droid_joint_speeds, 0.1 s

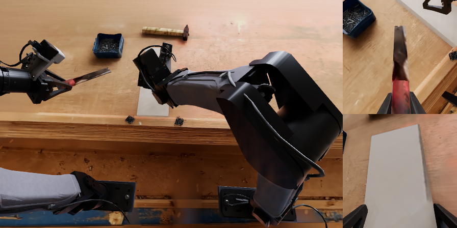R joints 44 118 70 -1 20 43, 403 78 32, 68 18 -71, -3 -96 -27, 92. L joints 37 94 72 -62 36 81, 301 341 130, 41 -41 -81, -71 -71 0, 23. Camera 55 0 548, 36 4 -93, 4 -100 -3

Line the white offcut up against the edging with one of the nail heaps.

[0.06, -0.01, 0.00, -0.01, 0.01, 0.01, 0.00, 0.00, 0.00, 0.00, 0.00, 0.00, 0.00, 1.00]
